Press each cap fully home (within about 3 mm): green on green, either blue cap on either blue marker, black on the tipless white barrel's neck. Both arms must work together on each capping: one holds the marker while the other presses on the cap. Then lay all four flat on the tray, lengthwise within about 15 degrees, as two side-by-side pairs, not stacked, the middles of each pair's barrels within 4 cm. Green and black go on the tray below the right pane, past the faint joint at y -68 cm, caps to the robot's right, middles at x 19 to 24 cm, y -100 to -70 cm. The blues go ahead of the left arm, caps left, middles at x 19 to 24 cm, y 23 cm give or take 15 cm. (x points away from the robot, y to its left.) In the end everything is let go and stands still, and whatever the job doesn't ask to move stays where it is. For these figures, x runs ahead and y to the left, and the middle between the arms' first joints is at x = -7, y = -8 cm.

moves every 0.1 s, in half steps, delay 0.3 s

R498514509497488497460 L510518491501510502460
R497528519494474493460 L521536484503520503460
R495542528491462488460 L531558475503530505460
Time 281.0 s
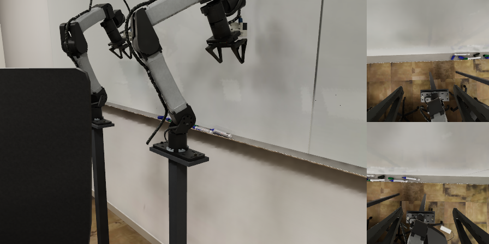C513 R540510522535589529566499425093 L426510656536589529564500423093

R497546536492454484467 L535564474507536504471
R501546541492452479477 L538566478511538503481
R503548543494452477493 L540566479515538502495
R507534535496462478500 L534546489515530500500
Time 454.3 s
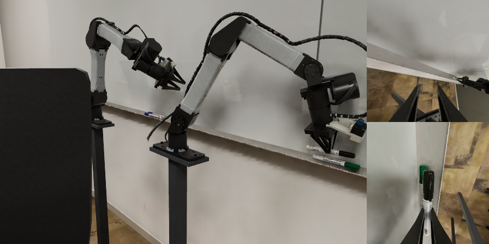C513 R607573470534593515431535437013 L499535563584552519554431452036

hold
hold
R502496499
R502498501
R502498501
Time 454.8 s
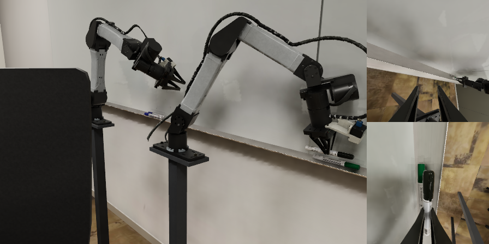C513 R606573471533593516430535438013 L499535563584552519554431452036

R502498501
R502498501
R502498501
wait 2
R507508494
R510518489501500502490
R515526486501502504490
R519532487
R524522488501500502490
R526512489
R526506489
R522506490499500498490
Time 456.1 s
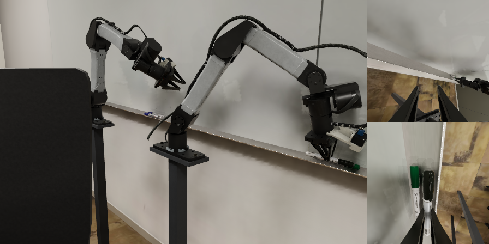C513 R606579470530594517429534439013 L499535563584552519554431452036

R520506491
R518504491
R514502492
R509500494
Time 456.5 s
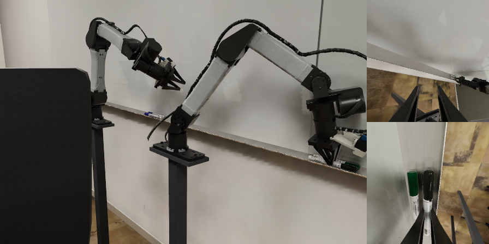C513 R608581469529594517428533439013 L499535563584552519554431452036

R496502499501500502514
R483502505502500506510
R481500505501500504507
R476498504
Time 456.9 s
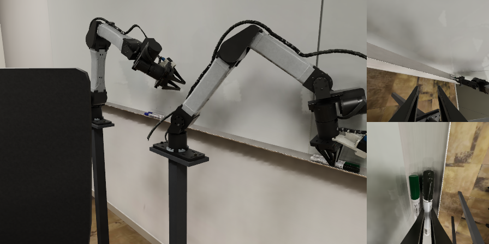C513 R610582469530594517429534439013 L499535563584552519554431452036

R474490505
R471484508
R463472510499500504500
R459458511496500501500
